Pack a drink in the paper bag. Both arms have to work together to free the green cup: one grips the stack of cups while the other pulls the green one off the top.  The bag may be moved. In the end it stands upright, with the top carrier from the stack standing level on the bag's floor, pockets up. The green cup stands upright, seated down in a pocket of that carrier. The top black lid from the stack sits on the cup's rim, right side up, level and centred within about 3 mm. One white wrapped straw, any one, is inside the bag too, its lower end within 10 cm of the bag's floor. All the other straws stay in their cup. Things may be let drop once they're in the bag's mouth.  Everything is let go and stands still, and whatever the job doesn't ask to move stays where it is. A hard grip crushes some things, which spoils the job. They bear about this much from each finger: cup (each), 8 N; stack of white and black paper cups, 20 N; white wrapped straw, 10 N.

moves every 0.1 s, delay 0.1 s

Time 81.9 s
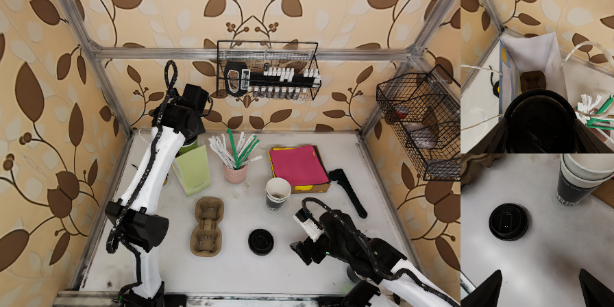C551 R556690316459578548576501565085 L460647382474578556589498545068

R459497518507509504500 L498532500499492502500
R456495519508508506500 L499520501503494501500
R467487519509508507500 L499503501505496501500
R467485519509507508500 L499494500506497501500
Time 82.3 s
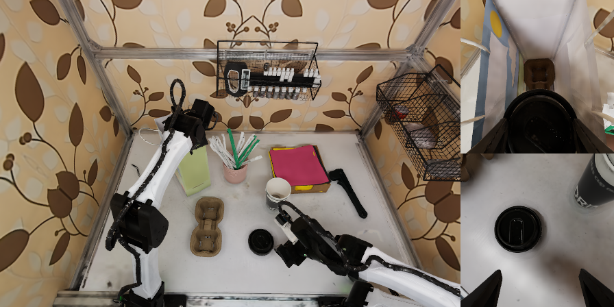C551 R545698316464581546577498564085 L460662382470582549586502550068

R468484519510506509500 L499491500505497501500
R466489516508504508500 L498494497503497502500
R475489514507504507500 L498497497501497503500
R479488514508504507500 L498498496500498503500
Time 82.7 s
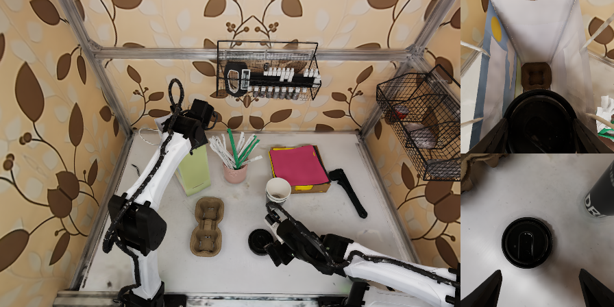C551 R538700317465580548578498562085 L460660383470580552586499551068

R480488515508504507500 L498498496500498503500
R481492514507503506500 L497499496
R483493513506503506500 L497500496
R484491512507503506500 L498500497
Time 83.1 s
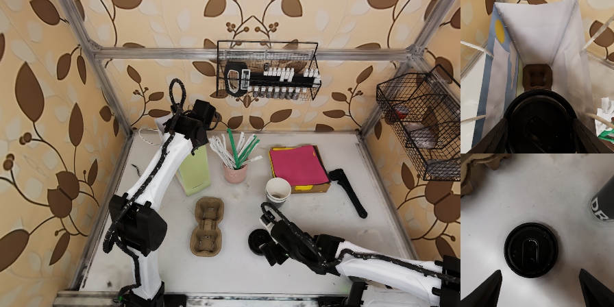C551 R535702318464580549579498561085 L460660382468579553585500552068

R485491511507502506500 L499500497
R485493510506502505500
R487495510506502505500
R489494509506502504500
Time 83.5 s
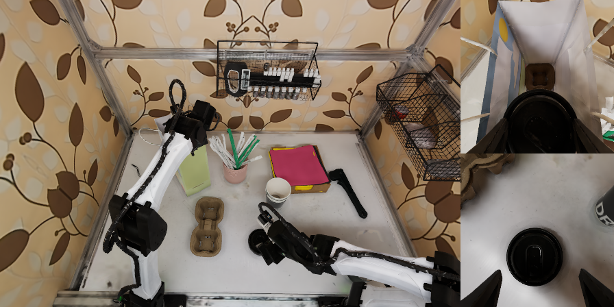C551 R532703319463579549579498562085 L459660382467579551585501553068

R491492509506502505500
R493491508505503504500
R494492507505503504500
R495493507505503503500
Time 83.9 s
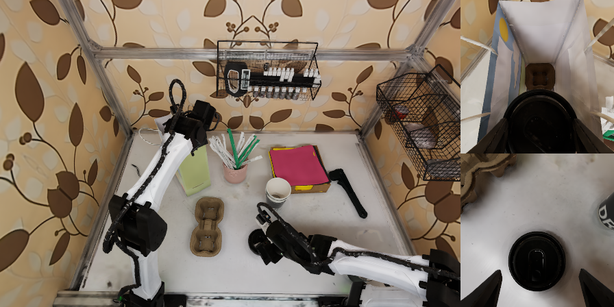C551 R531703319462578550579499562085 L459660381467579551585501553068

R495492507505502503500
R496494506504502502500
R498496504503501502500
R499497502
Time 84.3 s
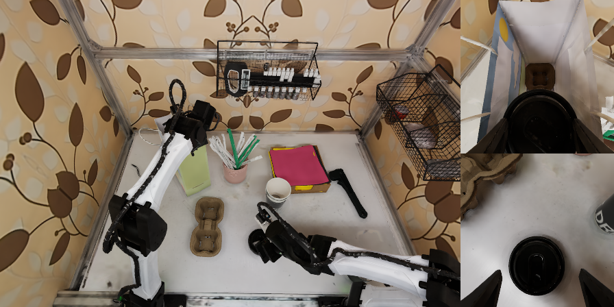C551 R530702320461576553580498560085 L459660381467579551585501553068

hold
hold
hold
hold
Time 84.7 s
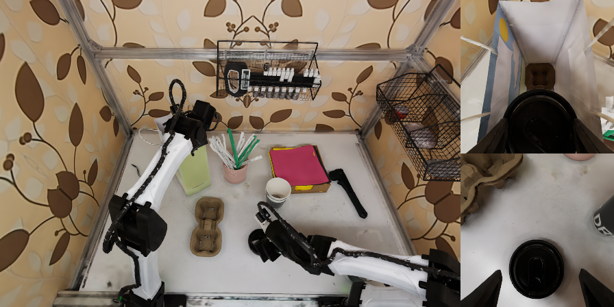C551 R530701321461574554580498560085 L459660381467579551585501553068

hold
R497506501 L501500502
R494512503 L502500503
R492516504 L502500503
R493519503 L502501503
R494513502 L502503502
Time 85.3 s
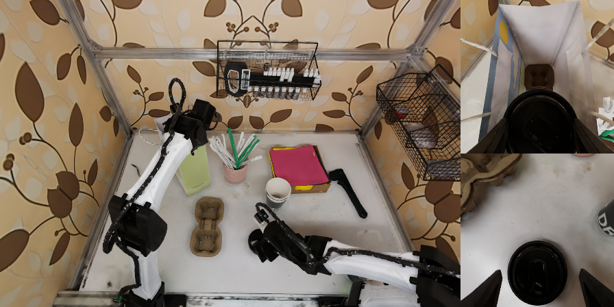C551 R529705322462575554580498560085 L459659382467579552585500553068

R495509502 L501504502
R496508502 L501505502
R497509501 L501506502
R498510500 L501506502
